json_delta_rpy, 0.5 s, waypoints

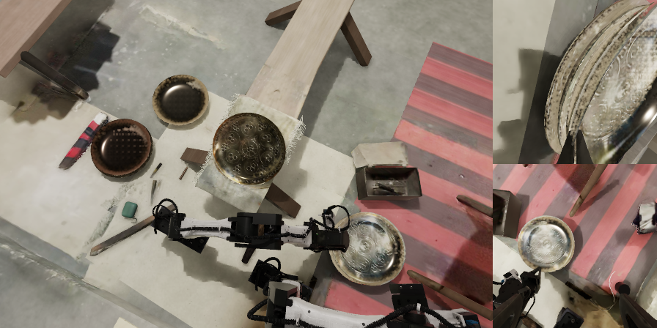R 116 -456 472, 28 -40 -87, -83 -56 0, 94. L 230 -334 77, 20 -56 -81, 34 -73 59, 2. Camera 67 -32 1218, 24 13 -96, 47 -88 0

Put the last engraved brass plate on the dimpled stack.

{"right": {"position": {"x": 0.1, "y": 0.1, "z": 0.0}, "rotation": {"roll": 0.0, "pitch": -0.1, "yaw": -0.1}}, "left": {"position": {"x": -7.6, "y": 19.2, "z": -13.5}, "rotation": {"roll": 4.4, "pitch": 2.2, "yaw": 0.5}, "grip": 0.21}}
